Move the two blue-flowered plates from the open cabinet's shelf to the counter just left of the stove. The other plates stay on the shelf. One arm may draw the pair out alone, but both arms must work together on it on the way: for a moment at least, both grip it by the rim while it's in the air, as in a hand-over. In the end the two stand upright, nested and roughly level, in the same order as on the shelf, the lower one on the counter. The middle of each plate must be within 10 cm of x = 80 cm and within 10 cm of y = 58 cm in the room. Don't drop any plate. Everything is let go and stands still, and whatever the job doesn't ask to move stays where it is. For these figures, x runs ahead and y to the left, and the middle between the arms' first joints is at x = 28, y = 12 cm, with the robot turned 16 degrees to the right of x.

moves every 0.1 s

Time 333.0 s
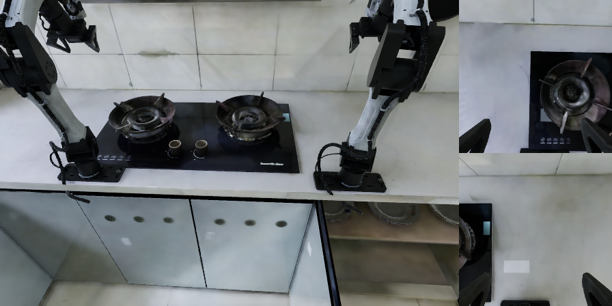C541 R602583459504589546600500492094 L379583475504588546600498495094

R499507496496500501495
R497515492492500503495
R498515492492500503493
R499513492493501503495
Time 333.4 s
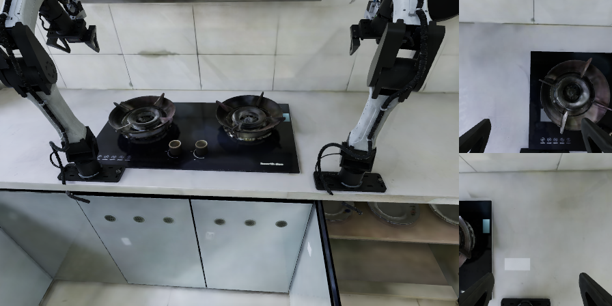C541 R602585458503590544600500492086 L379583475504588546600498495094

R499506485497499504493
R499501477501497506495
R507510463499498510493
R511516453498500512495
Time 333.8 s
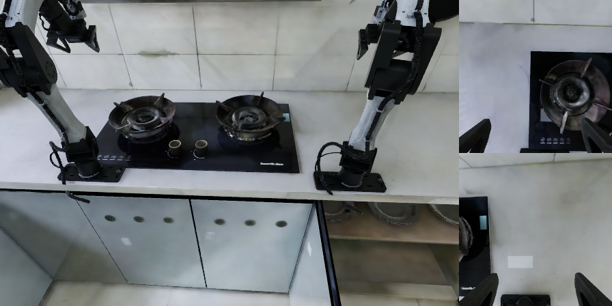C541 R607588452501591542599505488077 L379583475504588546600498495094

R515527444497503514493
R516535441496505516495
R514538439498507517493
R512537441500508517495
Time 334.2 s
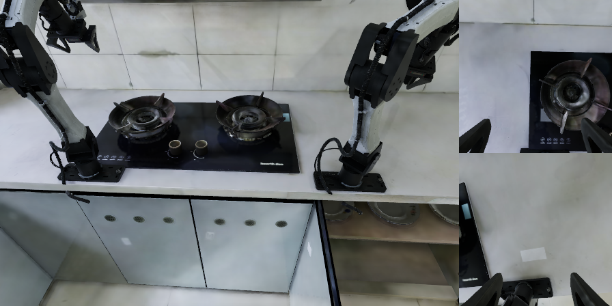C541 R619600432496593537594516469069 L379583475504588546600498495094

R510539442502508519492
R509541443503509521495
R509542441505510518493
R510541439506511515495
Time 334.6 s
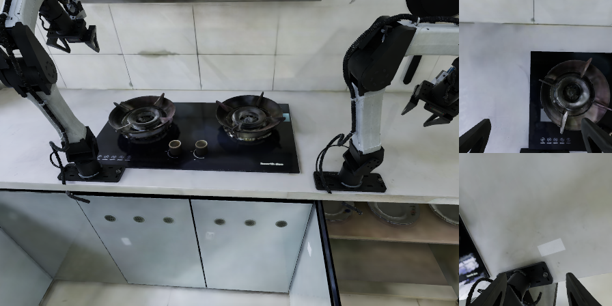C541 R627615410487592537580532450060 L379583475504588546600498495094

R506538434505511511492
R506539431504510508495
R498542432505509508493
R491544435507509509495
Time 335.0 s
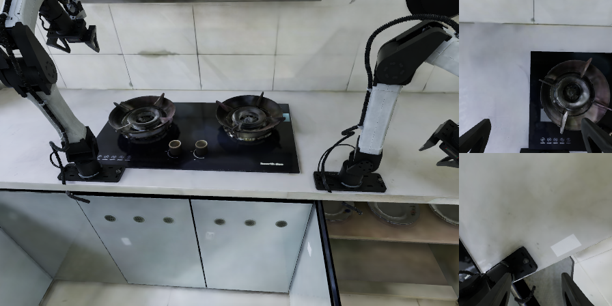C541 R630629385486589544565541436050 L379583475504588546600498495094

R484548442509510509493
R481552448511510509495
R477559460513511509493
R476565469515512509495
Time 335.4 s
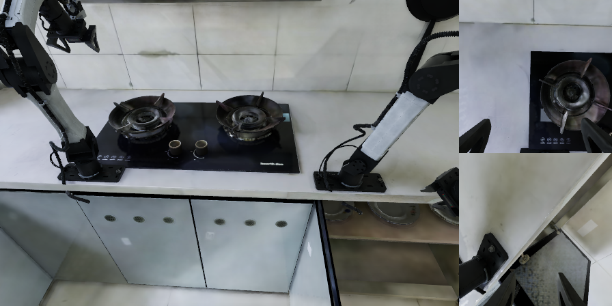C541 R626648366487583554548553430041 L379583475504588546600498495094

R477570486517513508500
R480572499518515508500
R484572516519517507500
R488570527520519507500
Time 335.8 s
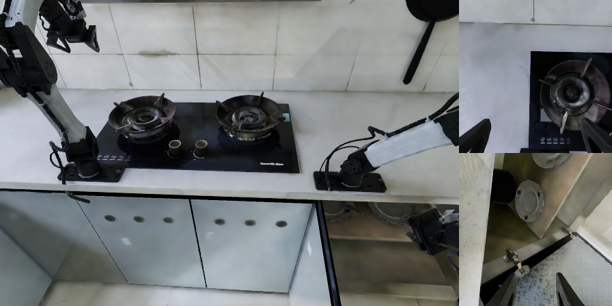C541 R619674364489572568532568433040 L379583475504588546600498495094

R490567539519519507500
R490564545518519508500
R489559552517518509500
R488557555517518510500
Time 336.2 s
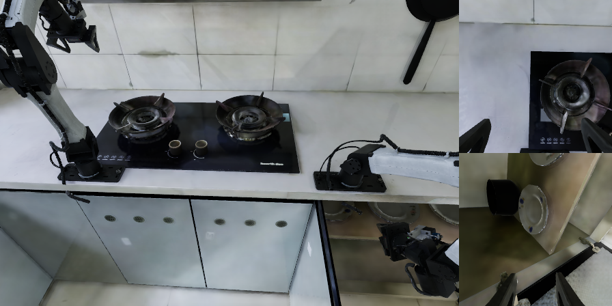C541 R614698377493561579516579441040 L379583475504588546600498495094

R488554557515517509500
R488552559514517509500
R485548563514516508500
R483544567514515508500
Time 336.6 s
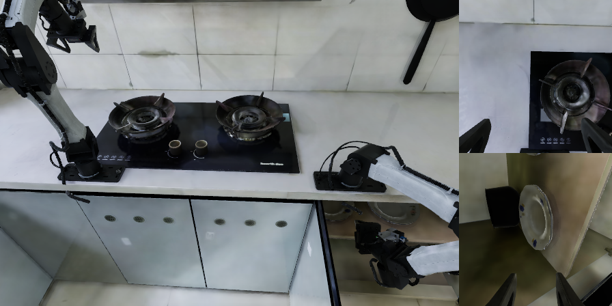C541 R607718395500551586502586449040 L379583475504588546600498495094

R479533569514513508500
R477524567514511508500
R481513553512509507500
R485506542510507505500
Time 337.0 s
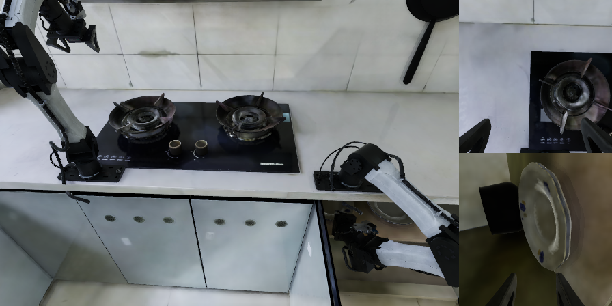C541 R598729415502544590493590457040 L379583475504588546600498495094

R503506508502505500500
R519510480495503496500
R521513471493501496500
R518512472494499497500
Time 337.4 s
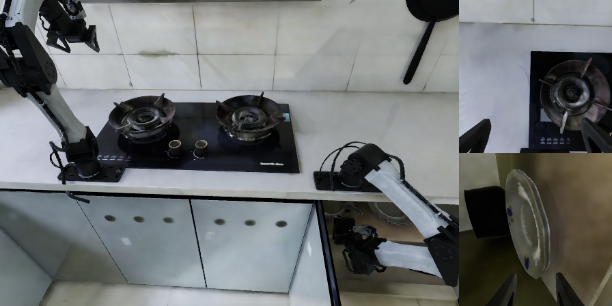C541 R601736411505551586498586449040 L379583475504588546600498495094

R509503485
R500494498503499503500
R496487504506500505500
R497486505506501505500
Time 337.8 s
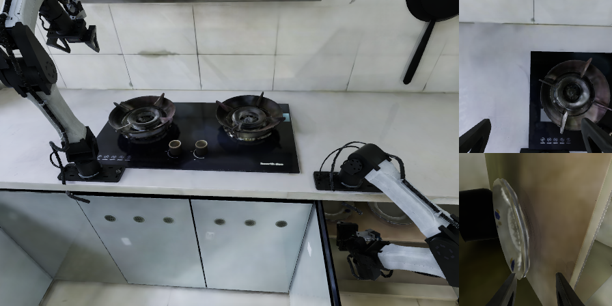C541 R603739407506555583501583445040 L379583475504588546600498495094

R497486505506501505500
R497486505506501504500
R497486505507501504500
R497485506507501504500
R497485506507500504500
R497485506507501504500
R497485506507501504500
R497485506507501504500
R498485506507500504500
R496484517512503506500
R495482529517505507500
R495477534523506508500
R491469541529505509500
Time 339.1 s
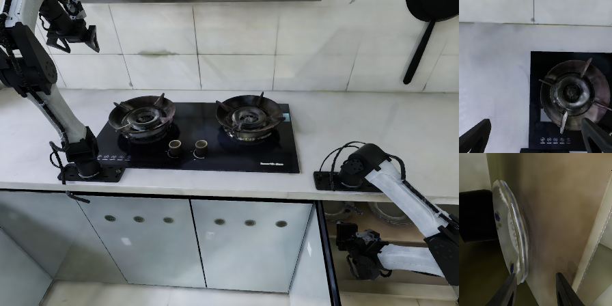C541 R603740410506551586501586449040 L379583475504588546600498495094

R493468538530505510500
R498471532528506508500
R501483529520506506500
R503492528514507504500
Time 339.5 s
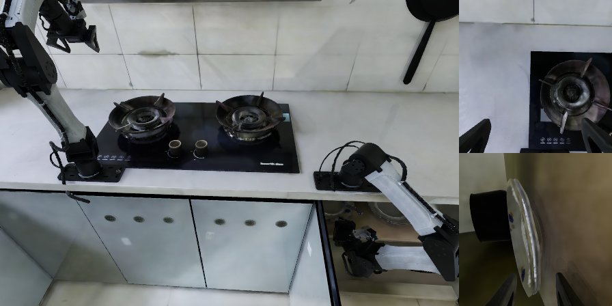C541 R603740416506538592499592462040 L379583475504588546600498495094

R498491530511506506500
R496491528509506507500
R492488525508505507500
R487484524509504509500
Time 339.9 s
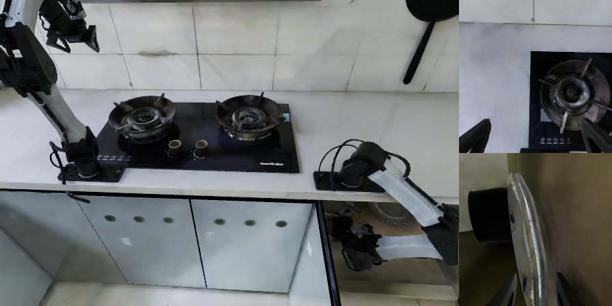C541 R603741422504536593500593464040 L379583475504588546600498495094

R491485517507504507500
R497488509505504504500
R500488505505504504460
R500488505505504504460
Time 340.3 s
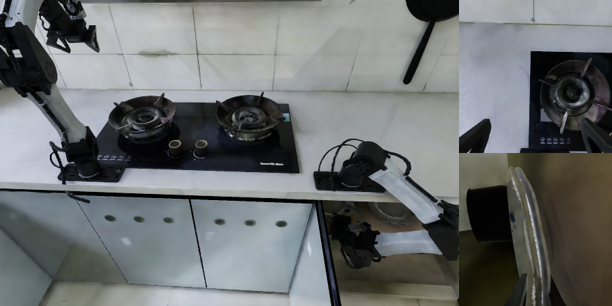C541 R602741423504537593500593463012 L379583475504588546600498495094

R498487506506503505482
R498485506506503505494
R498486506506504505494
R498486506506504505494
R507494500503503500494
R517502494500503495494
R517502494500503495494
R518502493500504495494
R518502493500504495494
R517502493500503495494
R516501494500503495494
R516501494500503495494
R516501494500503495494
R516501494500503495494
R516501494500503495494
R516501494500503495494
R516501494500503495494
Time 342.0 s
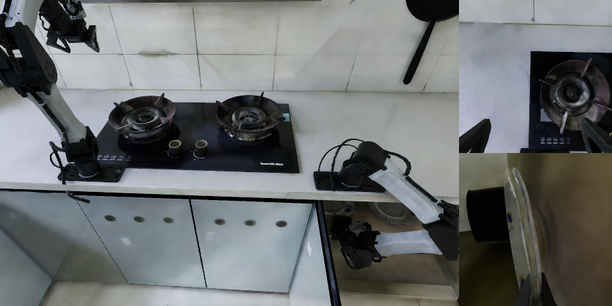C541 R603742423505537593501593463006 L379583475504588546600498495094

R515501494500502495494
R513501495499502496494
R510501496499501497494
R508501496
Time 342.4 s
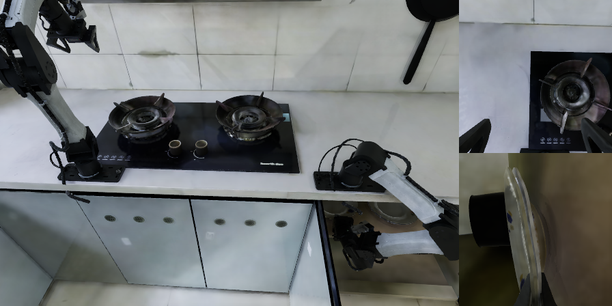C541 R605742423508536593502593464006 L379583475504588546600498495094

R506501497
R505501497
R505501497
R505501497
R505501497
R505501497
R505501497
R504501498
R502501498
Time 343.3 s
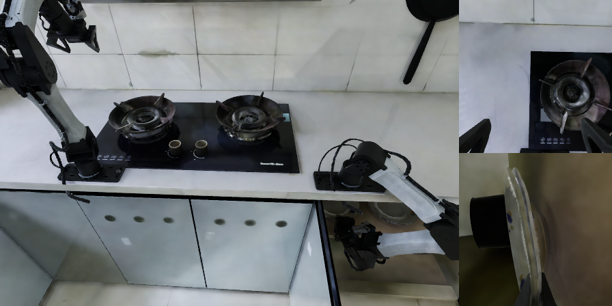C541 R606742422509536593502593463006 L379583475504588546600498495094

hold
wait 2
R491479503506498504494
R482456506514496510494
R480436505519497514494
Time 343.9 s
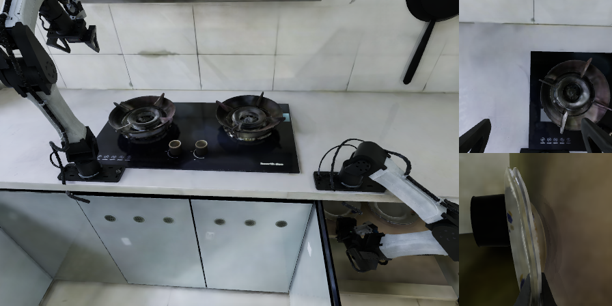C541 R607741421508537593505593463007 L379583475504588546600498495094

R475417508525499519494
R476402507528505524494
R476387508532510529494
R495380502535523530494
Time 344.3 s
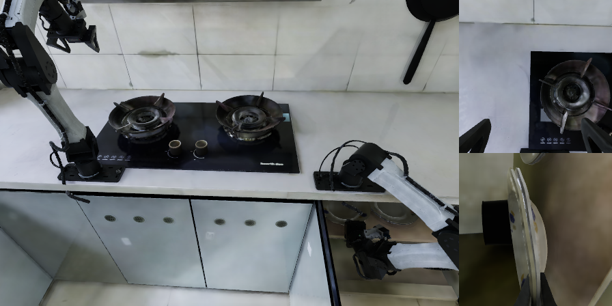C541 R612731409514540591507591459006 L379583475504588546600498495094

R518381494536534528494
R538398484533540521494
R553415477531543516494
R558427473530542512494
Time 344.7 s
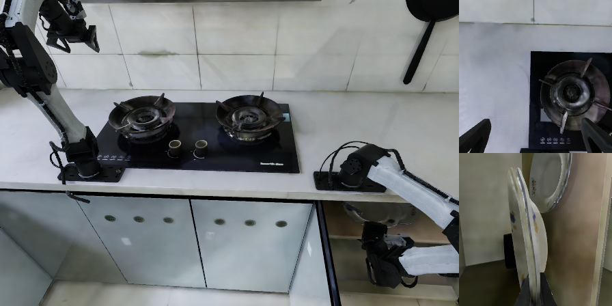C541 R626715394540539583496591460006 L379583475504588546600498495094

R557433471531539509494
R556436461529535506494
R558440451527532503494
R554440446528528502494
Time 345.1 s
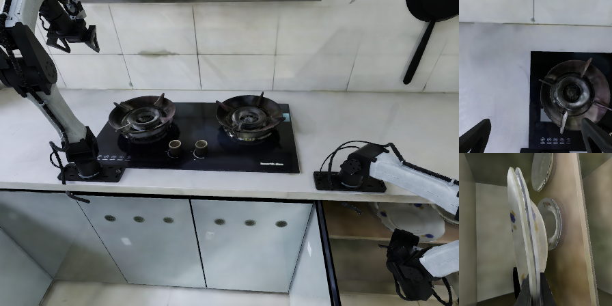C541 R644705376561536571488592463006 L379583475504588546600498495094

R552440442528526500494
R546438444530524499494
R542436446532522499494
R540435444531520497494
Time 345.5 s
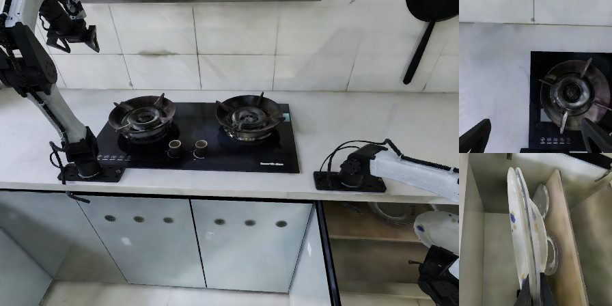C541 R659697355570535562485592465006 L379583475504588546600498495094

R540436439529519494494
R540434434525518491494
R540431431522516488494
R539425430518514485494
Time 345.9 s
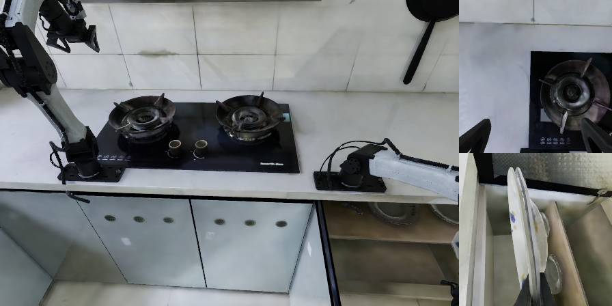C541 R670689333578534552479593471006 L379583475504588546600498495094

R540420427513511482494
R536413429511510482494
R533406431509508482494
R528401436507509484494
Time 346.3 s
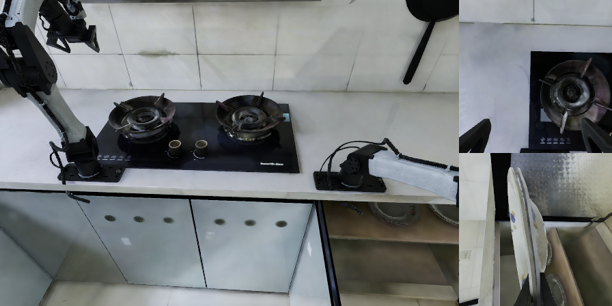C541 R681678311585533540477593472006 L379583475504588546600498495094

R526396438504509486494
R522385447501508485494
R521375452497506484494
R514373479496503483494
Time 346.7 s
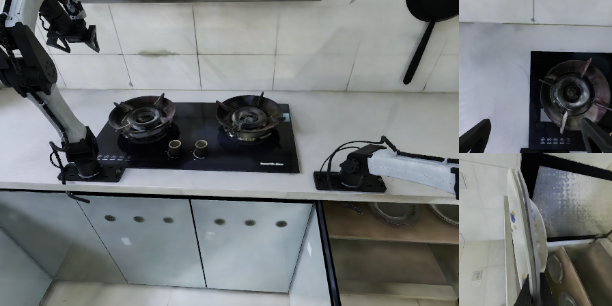C541 R686662296590532529474594477006 L379583475504588546600498495094

R509374502496500483494
R502379532496495483494
R499386551497491483494
R494396565496487482494
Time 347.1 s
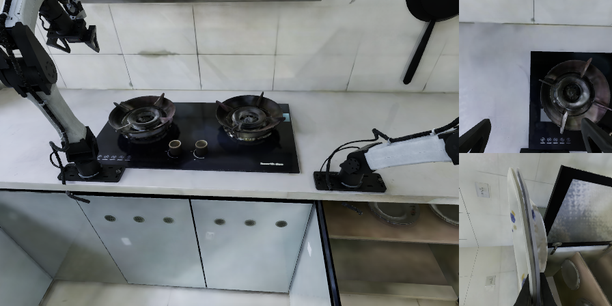C541 R685633300594527522477595478006 L379583475504588546600498495094

R492402575496484481494
R486409582496481481494
R480413585495480480494
R475422585494480481494
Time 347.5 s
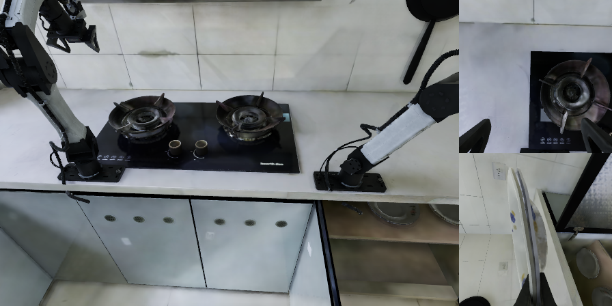C541 R680615322593521529485596478006 L379583475504588546600498495094

R472431586494481482494
R470443586494482483494
R468452586495482484494
R470460578496483486494
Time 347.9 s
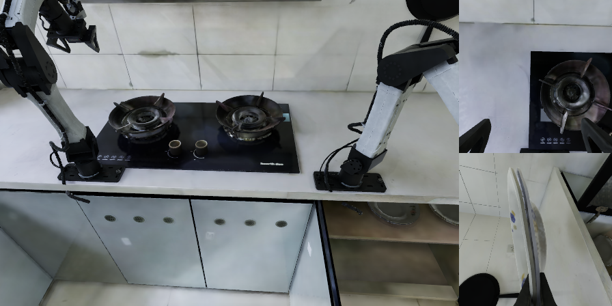C541 R670604347591516538493597477006 L379583475504588546600498495094

R473464569495483487494
R479467554494485487494
R482472544495487488494
R488512521509498506494
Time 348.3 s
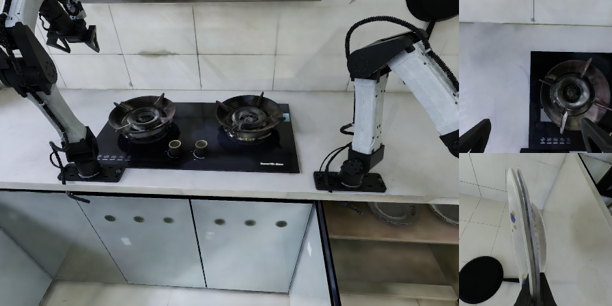C541 R664600363589512544500597474006 L379583475504588546600498495094

R494549501522508522494
R498546495521509521494
R500533495515506515494
R501511498508501506494
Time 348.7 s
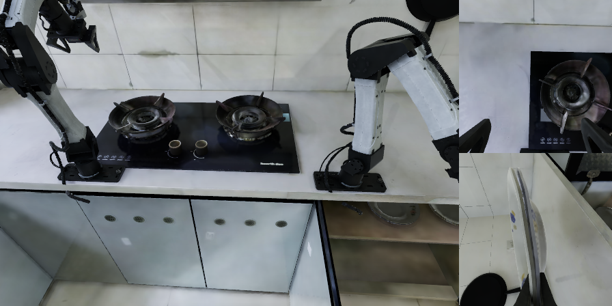C541 R662614362589526537476597492006 L379583475504588546600498495094

R502493500503497498494
R503487502501495494494
R504484502501494492494
R504483502500494492494
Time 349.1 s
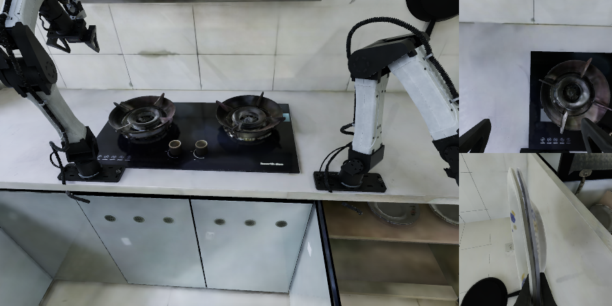C541 R662616362589528536472596494006 L379583475504588546600498495094

R504483502500494492494
R504483503500494492494
R504483503500494492494
R504483503500494492494
R504483502500494491494
R504483503500494491494
R504483503500494491494
R504483503500493491494
R504483503500494491494
R504483503500493491494
R504483503500493491494
R504483503500493491494
R504483503500493491494
R504483503500493491494
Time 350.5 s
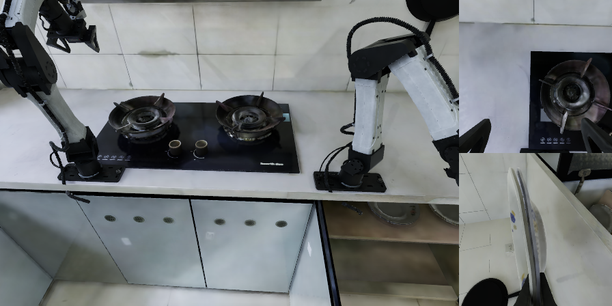C541 R662616362589528536471596495006 L379583475504588546600498495094

R504482503499493491494
R504481504499493491494
R504481504499493491494
R501474518500488489494
R497467531500483488494
R495463547501477487494
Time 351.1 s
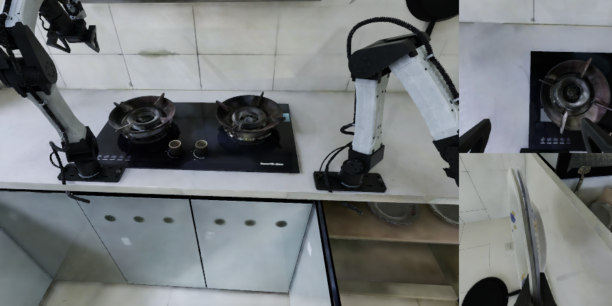C541 R661617364588529539471595495006 L379583475504588546600498495094

R493458560501472486494
R492452573501466485494
R490449579502464484494
R486450584504462485494
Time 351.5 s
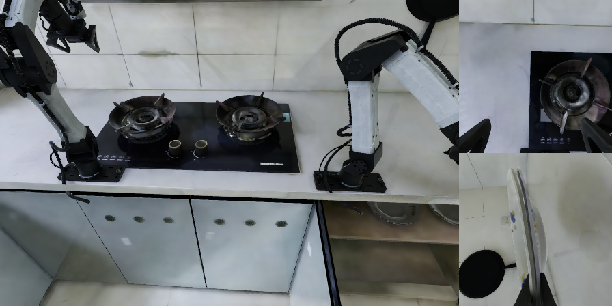C541 R661611384575528560476596485006 L379583475504588546600498495094

R482452587507461487494
R477455586508461489494 L505501503501500498500
R474456583509462490494 L509502506502500496500
R467457579510462491494 L520505513503500491495
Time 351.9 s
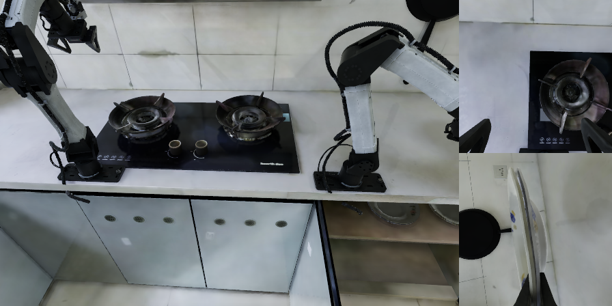C541 R656607411549527583484596478006 L380584476505589546600497495093

R463458576511462492494 L529506519505501487495
R456459571512463493494 L542507524507501482492
R451461569513463494494 L551506528509501477494
R445464564513463496494 L560505527509501473491
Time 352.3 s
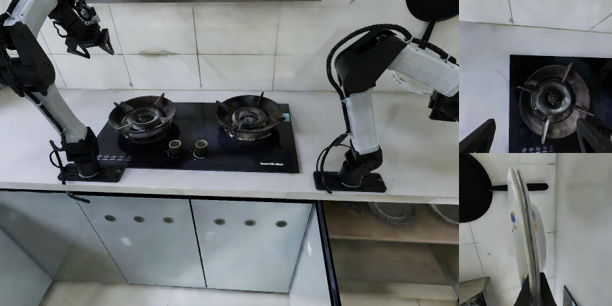C541 R645604434517527595494596474006 L392590481519587546598482493083

R442464561512463497494 L566501525509501470494
R441465557512463497494 L570497519508502468492
R441466554512464496494 L572494513506503467495
R440473550511464499494 L572492506504504466492
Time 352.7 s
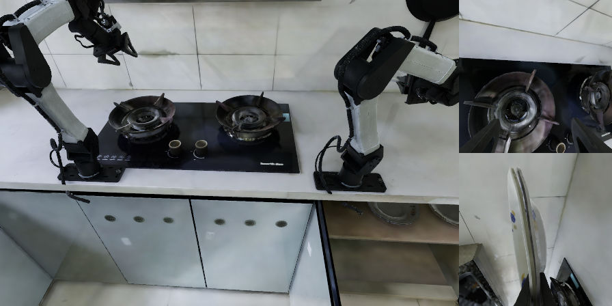C541 R626602453482526595505596474006 L412596484542579545590457490073

R440479548510465501494 L572490500502505466494
R437481543509465502494 L571489492499507466492
R435482539509466502494 L569487487497508467495
R431480533509466502494 L566487480495509468500
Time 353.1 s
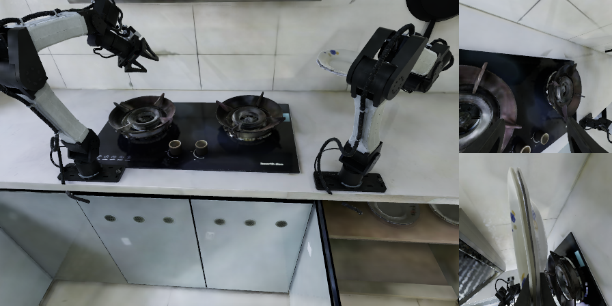C541 R604604466450526582512596476006 L433600481565567536574434489064

R429477529509466502494 L563486474493511469500
R426476523509466502494 L558486467491512471500
R424477518509466503494 L555485463490513472500
R421478511509467503494 L548484460489514474500
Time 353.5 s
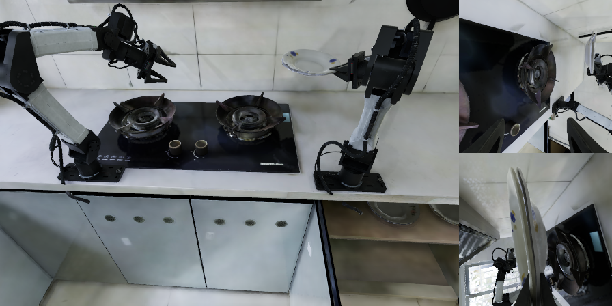C541 R579603472425527560520596482006 L450603470582554519556417494064

R419479506508467504494 L543484458489514476500
R419476498509467505494 L534483462490513479500
R419472493510467506494 L527482464491513481500
R420469485511468507494 L519481473494510485500
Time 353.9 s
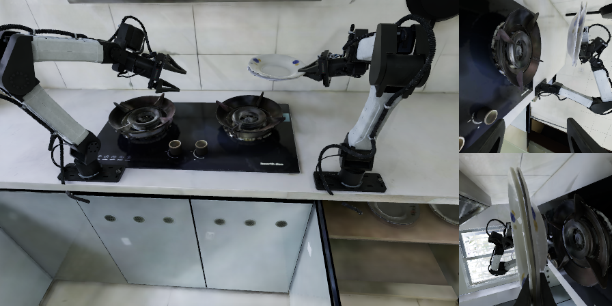C541 R552603470409527532525596490006 L460604459590543502543410501064

R419467479512468508494 L514481478497508487500
R422467474511469509494 L509482485500506490500
R425467471510470509494 L505484490502505492500
R436467474510473510494 L503485494503504493500
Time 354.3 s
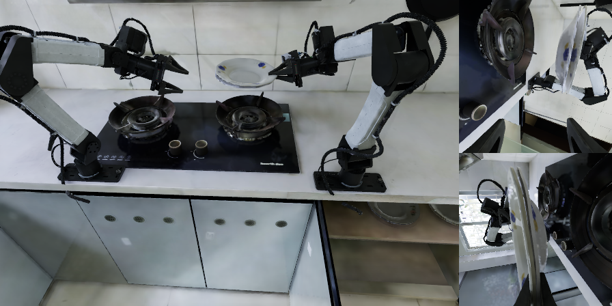C541 R526601460403524503524597501006 L462603455592538498538408503064

R444466476510476510494 L503486495503503494500
R460466483510481511494 L502487495503503495500
R470466488510484511494 L502488495503503495500
R485487496504492506494 L502489495503503495500
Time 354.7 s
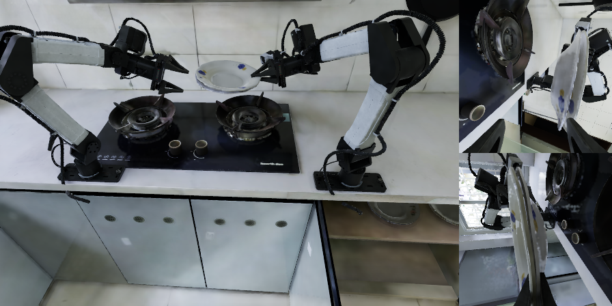C541 R514599453403522488521597508006 L462603455593537497537407503064

R495509502498498500494 L502489495503503496500
R500516505495503496494 L501489495503503496500
R502520506493505493494 L501490495503503496500
R501515503494503495494 L501489495503503496500
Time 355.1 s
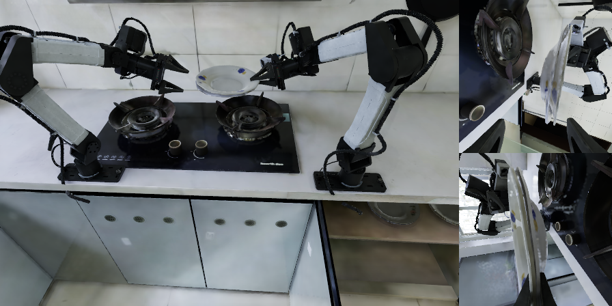C541 R514603455404528492528596503006 L463603455593537497537407503064

R500507501496500499494 L501489495503503496500
R498500499498498502494 L501489495503503496500
R498496497500497504494 L501489495503503496500
R497494497500496505494 L501489495503503496500
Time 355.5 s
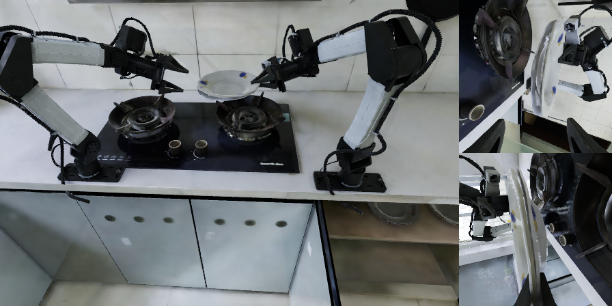C541 R515606456405532494532595499006 L463602455593536497537407503064

R497494497500496505494 L501490495503502496500
R497492497500496506494 L501492497503502497500
R497492497500496506494 L501495498502501498500
R497492497500496506494
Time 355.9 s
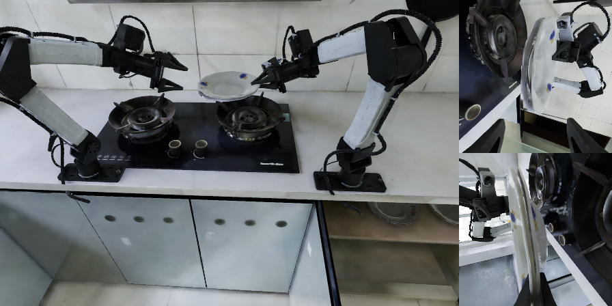C541 R515607455406532494533595499006 L463600454594534496534406501064

R496491497501495506494
R496490497501495506494
R496490498501495506494
R496490498501496506494
R496490498501496506494
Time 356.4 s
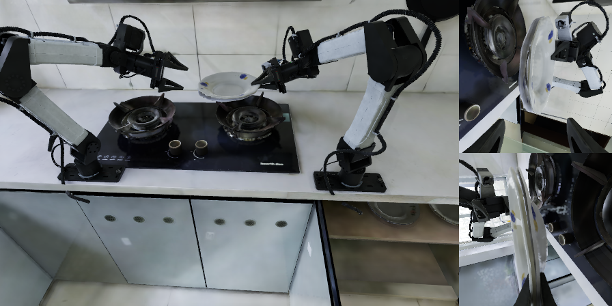C541 R515607455406533494533594498006 L463600454594534496534406500064

R497490498502495506494
R497490498502495506494
R497490498502495506494
R496490497502495506494
R496490497502495506494 L506507507500497500500
R496490497502495506494 L512514514501495501500
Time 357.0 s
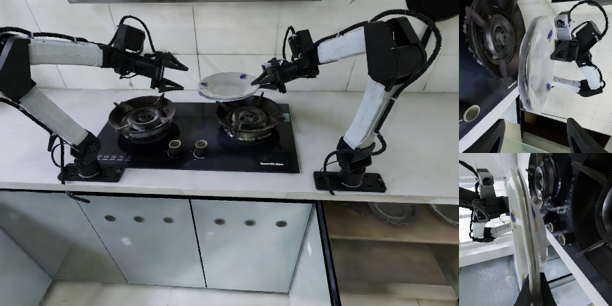C541 R515607455406533494533594498006 L463600454594533496533406500064

R496490497502495506494 L517519517501495499500
R496490497502495506494 L520522520501494498500
R497490498502495506494 L520526519500494498500
R497490498502496506494 L520525517500494498500
